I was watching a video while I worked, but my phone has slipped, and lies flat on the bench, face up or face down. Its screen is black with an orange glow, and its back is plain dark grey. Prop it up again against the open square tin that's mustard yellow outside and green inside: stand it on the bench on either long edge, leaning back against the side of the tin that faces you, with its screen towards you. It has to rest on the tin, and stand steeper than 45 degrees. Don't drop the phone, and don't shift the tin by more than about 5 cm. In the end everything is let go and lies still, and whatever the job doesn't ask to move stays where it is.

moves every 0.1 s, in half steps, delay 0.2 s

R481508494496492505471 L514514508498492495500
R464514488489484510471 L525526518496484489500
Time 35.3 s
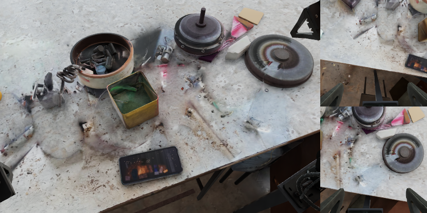C558 R585590361476587543586499551094 L435591270478589539586498552094

R423532472478466521485 L552554536495468478500
R385544459468448532500 L569572551493452471500
R353558447460434539500 L581590563492436464500
R339558443455428546500 L583596570491422461500
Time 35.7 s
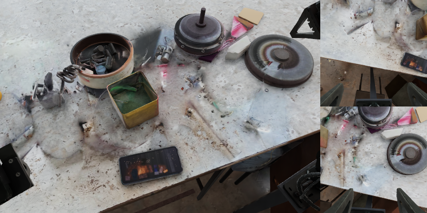C558 R578594358467588533580508560066 L443598274485593534581492558094

R332554440455426552500 L582600576489414460500
R330548439456426555500 L583600579489410460500
R331544437456424559500 L587600579489410460500
R331538437455424561500 L592600579490410458500
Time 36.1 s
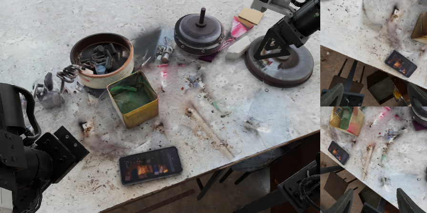C558 R555605350446584495552538576066 L459615286496598520558486580094

R340534437456428559500 L597602581492412455500
R348526438458432560500 L604602582493412453500
R375502451467446553500 L603602577493418453500
R403484461475458550500 L601602572492424455500
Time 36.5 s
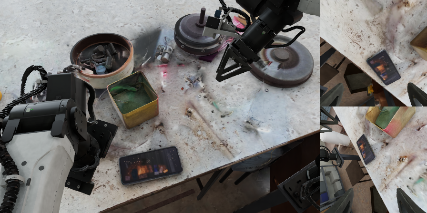C558 R531618341440566455514565575066 L472632297506599513520486597094

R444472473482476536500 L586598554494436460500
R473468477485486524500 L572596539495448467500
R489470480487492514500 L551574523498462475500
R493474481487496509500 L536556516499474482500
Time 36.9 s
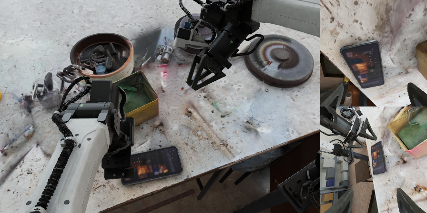C558 R520619338438552442491569572066 L484649306519597513487490599094

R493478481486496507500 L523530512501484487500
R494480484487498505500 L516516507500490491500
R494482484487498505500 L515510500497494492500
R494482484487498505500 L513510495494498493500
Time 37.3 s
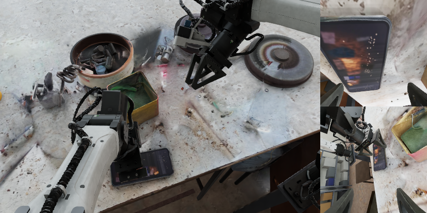C558 R520618338437551441488569572066 L487655308523596516476489597094

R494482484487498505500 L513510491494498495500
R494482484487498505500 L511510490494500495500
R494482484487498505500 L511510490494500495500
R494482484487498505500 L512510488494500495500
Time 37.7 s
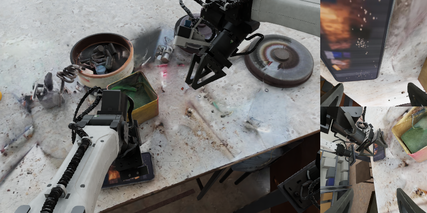C558 R520618338437551441488569572066 L487655309523596517475489596094

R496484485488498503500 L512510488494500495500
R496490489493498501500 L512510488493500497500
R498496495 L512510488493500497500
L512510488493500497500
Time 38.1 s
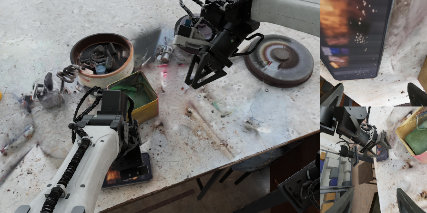C558 R519616336437547439487571569066 L487655309523596517475489596094

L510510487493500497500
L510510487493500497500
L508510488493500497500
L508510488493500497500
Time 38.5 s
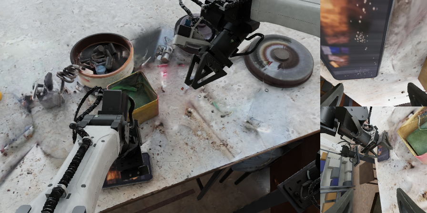C558 R519616336437547438487572568066 L488655309523596517475489596094

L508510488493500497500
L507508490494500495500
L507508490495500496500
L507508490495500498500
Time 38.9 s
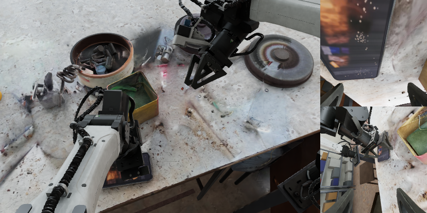C558 R519616336437547438487572568066 L488655309524596517475489596094

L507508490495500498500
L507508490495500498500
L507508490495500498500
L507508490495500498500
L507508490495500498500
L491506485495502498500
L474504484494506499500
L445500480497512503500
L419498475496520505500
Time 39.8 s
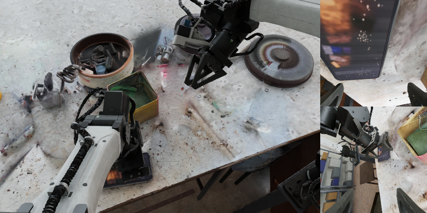C558 R519616336437547438487572568066 L488656308525596516476490596094

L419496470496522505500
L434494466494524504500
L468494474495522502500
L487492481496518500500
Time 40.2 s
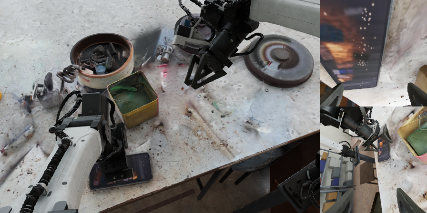C558 R519616336437547438487572568066 L476656306523596515480489597094

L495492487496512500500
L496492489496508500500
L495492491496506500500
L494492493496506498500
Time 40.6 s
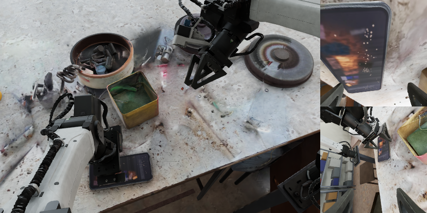C558 R519616336437547438487572568066 L476656305524596513485490598094

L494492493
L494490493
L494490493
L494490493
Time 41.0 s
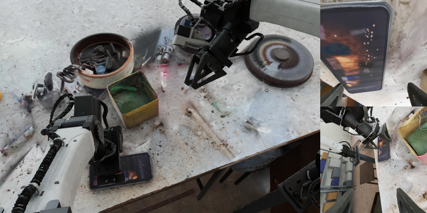C558 R519616336437547438487572568066 L476656305524596513486490598094

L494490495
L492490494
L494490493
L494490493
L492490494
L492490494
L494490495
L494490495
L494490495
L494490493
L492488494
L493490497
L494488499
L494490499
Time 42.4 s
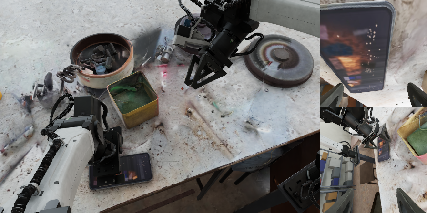C558 R519616336437547438487572568066 L476656304524596512486491599094

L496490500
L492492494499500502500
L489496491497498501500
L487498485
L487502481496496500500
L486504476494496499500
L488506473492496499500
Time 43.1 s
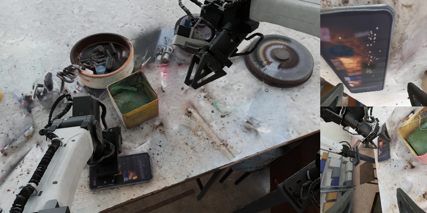C558 R519616336437547438487572568066 L475656303524596512486492599094

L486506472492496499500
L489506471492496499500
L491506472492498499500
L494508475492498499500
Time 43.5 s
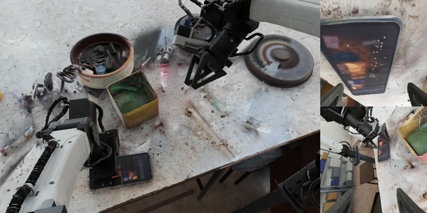C558 R519616336437547438487572568066 L473658302524596510483494598094

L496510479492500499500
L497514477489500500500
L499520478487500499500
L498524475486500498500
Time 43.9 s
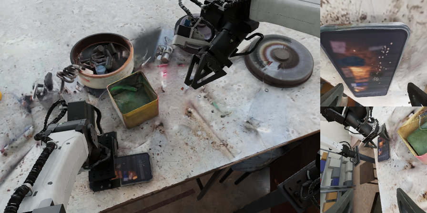C558 R519616336437547438487572568066 L473659301525597509483495598094

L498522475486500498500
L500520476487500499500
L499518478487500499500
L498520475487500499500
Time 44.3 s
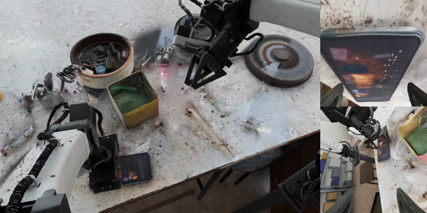C558 R519616336437547438487572568066 L473662300525597505483499598094

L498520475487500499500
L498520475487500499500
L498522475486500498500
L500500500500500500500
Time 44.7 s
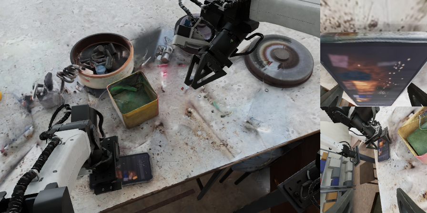C558 R519616336437547438487572568066 L473663299526597504483501598094

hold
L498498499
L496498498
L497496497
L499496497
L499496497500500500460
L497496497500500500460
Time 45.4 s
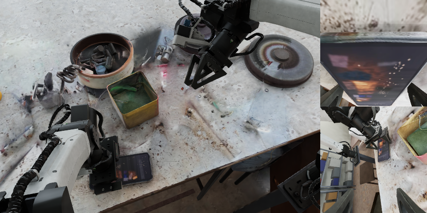C558 R519616336437547438487572568066 L473663299526596504482501598094

L497496497499500502460
L497496497499500502460
L497496497499500502460
L497482497504500502490
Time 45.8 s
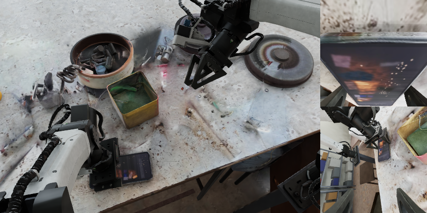C558 R519616336437547438487572568066 L473663299526596504482501598082

L497466497510500502490
L503434503522500505490
L508400512536498507490
L526370540554496511490
L542360563565494512490
L561368584571492512490
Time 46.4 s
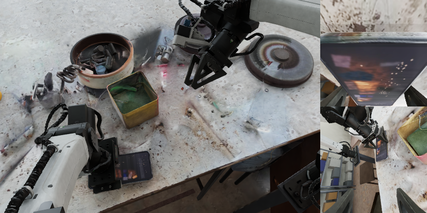C558 R519616336437547438487572568066 L474654299524596514482490598082

L563374599575488514490
R484508486 L560376606578486513490
R470516473 L553368611582482513490
R448532450 L536376601575482509490
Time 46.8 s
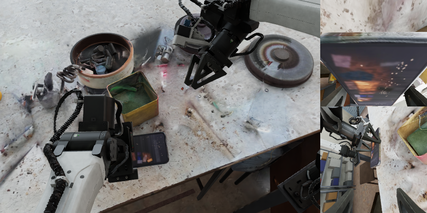C558 R519616336437547438486572568066 L487639308520590539486464592082

R436540438 L522384589567482506490
R440528449 L503404567553484504490
R449506468507506510500 L493416550543486502490
R468484494509508513500 L489426539535490500490
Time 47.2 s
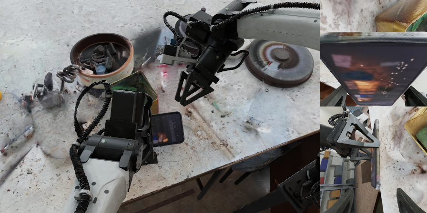C558 R511626325442547433488576564066 L494632317515581557485445582082

R484474506510508511500 L492430533533492500490
R494472508508508510500 L492430532530492501490
R500472504507506508500 L493430530530492501490
R504474502507504508500 L493430530530494501490
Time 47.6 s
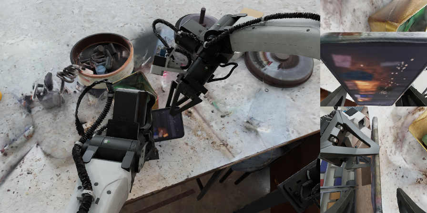C558 R506627324440547435488575565066 L494631318513580559484443581082

R504474502507504508500 L495430531531494499490
R504476502507502508500 L495430531531494499490
R504476500507502508500 L495430531531494499490
R506476501506502505500 L495430531531494499490
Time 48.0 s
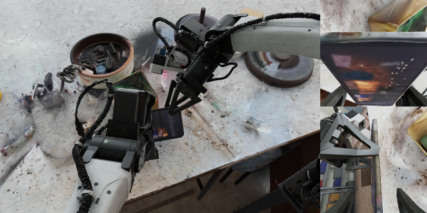C558 R506627324439546435488575565066 L493631318513580559484443581082

R504476500506502505500 L495430531531494499490
R504476500506502505500 L495430531531494499490
R504476500506502505500 L497436527529496500490
R504476500506502505500 L498452523522496499490
R504476500506502505500 L500472520515498500490
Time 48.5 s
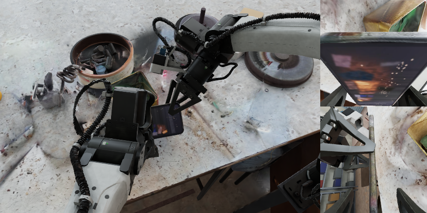C558 R506627324439546435488575565066 L493626319512575564482438576082

R504476502506502507500 L500486515509500500490
R504476502507502508500 L501488513508500501490
R504478500506502505500 L503490512508500501490
R504482500506502505500 L501488512507500499490
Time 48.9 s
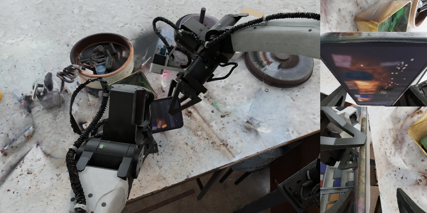C558 R506626324439546436487575566066 L492624320511574567482435574082

R504484502505502504500 L503488512507500499490
R504486502505502504500 L503490512507500499490
R504486502505502504500 L503490512507500499490
R504486502505502504500 L503490512507500499490
R504486502505502504500 L503490512507500499490
R504486502505502504500 L503488512507500499490
R504488502505502504500 L502490510506502501490
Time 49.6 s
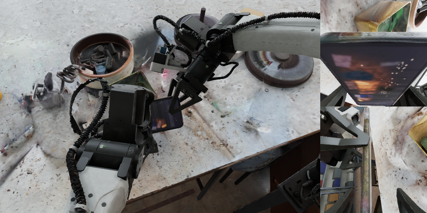C558 R506625324439546436487574566066 L492624320511573567481435574082

R504492502 L503494508
L501496507
R501504503501502498460 L502496505
R500504504501502498460 L502496505
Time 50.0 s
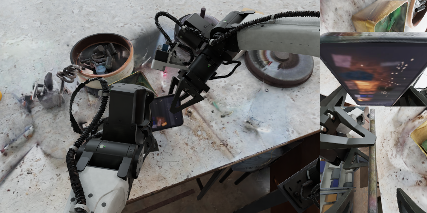C558 R507623324438546437485573567066 L492623321511572568481434573082

R500504504501502498460 L502496505
R500504504501502498473 L502496505
R501504503501502498483 L502496505
R501508507503502497491 L503496503
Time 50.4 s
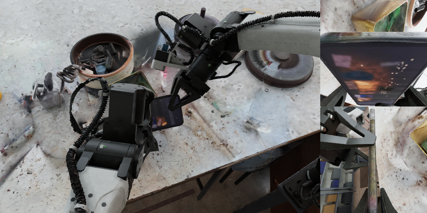C558 R507623323437545436485573566009 L492623321511572568481434573083

R501508507503502497491 L502496505
R501508507503502497491 L503496503
R501508507 L502496505502502501514
R501508507 L503496503502502501513
R501508507 L503496503502502501512
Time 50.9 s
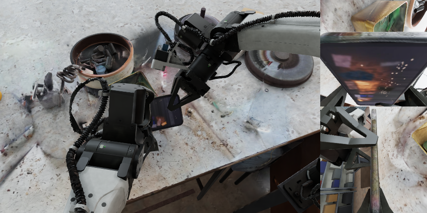C558 R507623323437545436485573566009 L492623321511572568481434573083

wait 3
L498486486
L492472470
R503506503506496505491 L452452455497510521500
R506508505514490508491 L412444443491518540500
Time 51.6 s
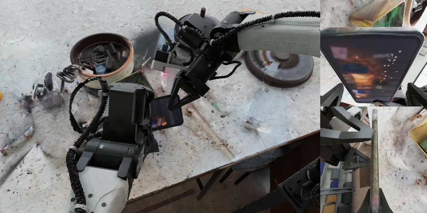C558 R507624324438548438488572568009 L492619321511569572482431570094

R515518511529480518491 L393464445482522549500
R524526520542472523491 L396484453475524550500
R532538527551466527491 L442514459473524536500
R536544532558462528491 L476528465474520523500
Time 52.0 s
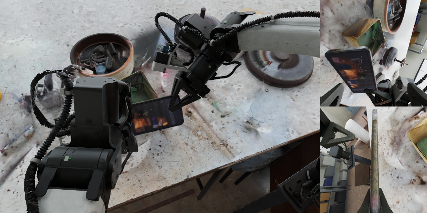C558 R508626325439552440479563575009 L478608317501568574497426568094

R529554533553462524491 L495532472477514512500
R519560535547464521491 L499528478482510505500
R504564539535472516491 L498524479484506502500
R491572544522478510491 L499522482484506502500
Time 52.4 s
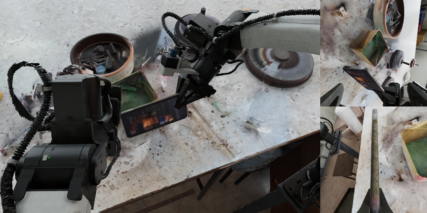C558 R512632331441561447458533585009 L476608315499571570508430571094

R486566540513486506491 L499522482485504500500
R480546539509490509491 L499522482485504500500
R483518528508492510491 L498520484487504501500
R482502520507494510491 L498520484487504501500
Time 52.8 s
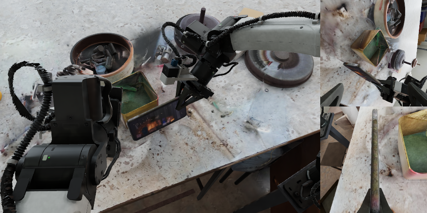C558 R512642335445564447453529584009 L476609315499571570508430571094

R487500514503496508491 L498520484487504501500
R488502512499498506491 L498520484487504501500
R491504511 L498520484487504501500
R491504509 L498518486487504499500
